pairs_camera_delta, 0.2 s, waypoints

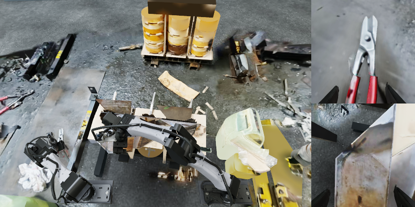R -195 209 907, -34 55 77, -11 -83 55, 91. L -719 304 1297, -20 -7 98, 94 -31 16, 65. Camera 889, -3 -55 -83

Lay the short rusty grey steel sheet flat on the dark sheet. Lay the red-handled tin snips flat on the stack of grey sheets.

R: position x=-2 y=+0 z=-1 rotation rx=+0.6 ry=+1.6 rz=+2.5 grip=+1 | L: position x=-2 y=+0 z=+12 rotation rx=-0.5 ry=-1.4 rz=-1.9 grip=-1
